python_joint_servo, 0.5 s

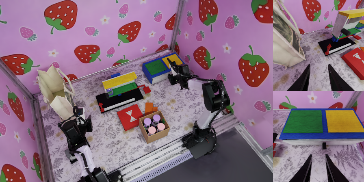R joints -10 92 47 4 -8 -6, 427 -361 93, 76 -1 -65, -1 -100 1, 32. L joints 8 65 31 5 30 16, 345 268 163, 82 -39 -42, -43 -90 0, 45. Camera -185 196 1096, 50 -24 -83, -43 -90 -1
right.servo_j([-0.176, 1.613, 0.825, 0.073, -0.131, -0.107])
right.gripper.move(0.032)
left.servo_j([0.139, 1.134, 0.535, 0.089, 0.525, 0.273])
left.gripper.move(0.045)

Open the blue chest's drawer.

right.servo_j([-0.224, 1.693, 0.883, 0.019, -0.167, -0.147])
left.gripper.move(0.046)
